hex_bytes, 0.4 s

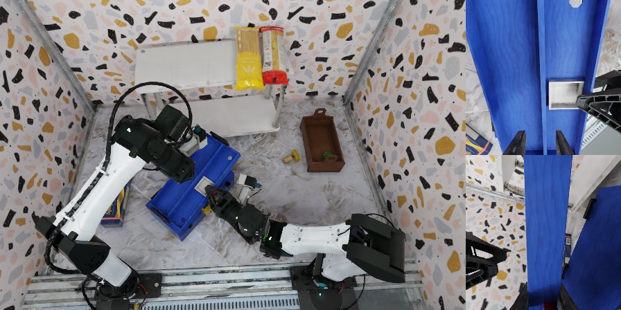R -66 743 342, -68 8 73, 25 96 13, 23. L -129 684 368, 27 95 16, 77 -12 -63, 29. Camera 949, 0 85 53, 100 0 0

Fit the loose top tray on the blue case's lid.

800800800808800803FFF85280B8EF80584C7F8AFF
